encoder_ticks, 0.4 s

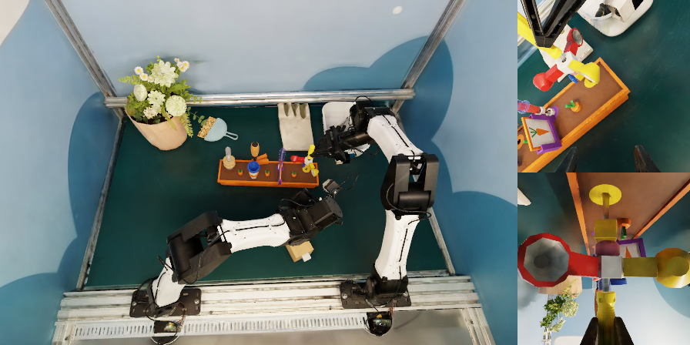R joints 1 125 105 -68 -57 91, 425 -160 155, 0 83 -56, -100 -1 0, 15. L joints -68 118 81 -9 -40 -3, 287 -133 121, 80 -26 -55, -53 -72 -43, 42. Camera -88 44 935, 49 -2 -87, -3 -100 1
2058,3469,3240,1270,1403,3085,15,1274,3389,2968,1944,1593,2015,42

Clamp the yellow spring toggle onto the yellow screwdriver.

2059,3478,3212,1305,1402,3086,0,1274,3389,2968,1944,1593,2015,44
